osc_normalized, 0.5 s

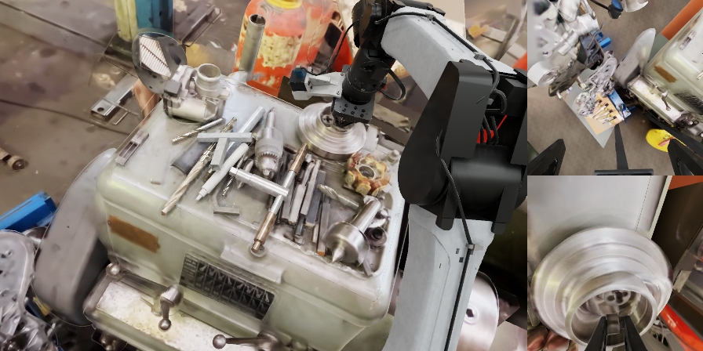R 477 -389 75, 18 -13 -97, 84 -49 23, 18. L 270 270 304, 46 -2 -89, -1 -100 2, 94. Camera 68 -11 558, 51 -31 -80, -29 -94 18

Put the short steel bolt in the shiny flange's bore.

[0.002, -0.002, -0.015, 0.002, 0.005, 0.000, 0.31, 0.000, 0.000, 0.000, 0.000, 0.000, 0.000, -1.00]
